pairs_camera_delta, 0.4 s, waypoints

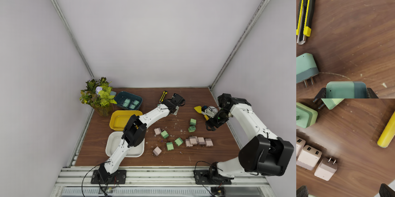R 427 180 714, 2 63 77, 85 -42 32, 86. L 177 79 860, 16 6 98, 93 33 -18, 45. Camera 799, -2 -64 -77

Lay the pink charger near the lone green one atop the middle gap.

R: position x=-134 y=+46 z=-25 rotation rx=+8.0 ry=-0.9 rz=-2.4 grip=+1 | L: position x=-160 y=-59 z=-3 rotation rx=-0.4 ry=-13.2 rz=+7.2 grip=-17
